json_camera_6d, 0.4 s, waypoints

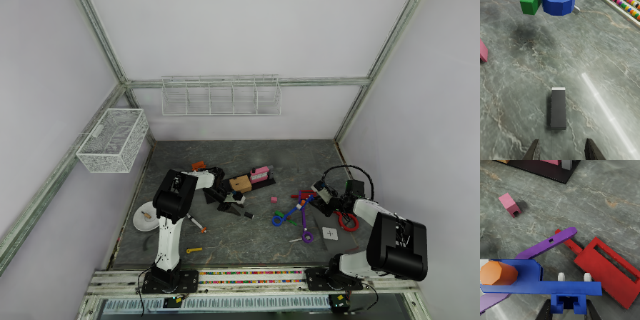R 338 188 887, -53 7 85, 69 -54 48, 26. L -2 230 896, 76 61 22, -39 70 -60, 38. Camera 871, 1 -64 -77
{"right": {"position": [0.338, 0.188, 0.887], "rotation": [-0.491, -0.837, -0.240, 0.693, -0.543, 0.475], "gripper": 0.026}, "left": {"position": [-0.002, 0.230, 0.896], "rotation": [0.516, -0.369, -0.773, -0.389, 0.703, -0.595], "gripper": 0.038}}

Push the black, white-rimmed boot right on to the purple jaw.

{"right": {"position": [0.338, 0.188, 0.887], "rotation": [-0.490, -0.838, -0.240, 0.694, -0.542, 0.474], "gripper": 0.014}, "left": {"position": [0.001, 0.229, 0.896], "rotation": [0.483, -0.401, -0.778, -0.390, 0.697, -0.601], "gripper": 0.038}}
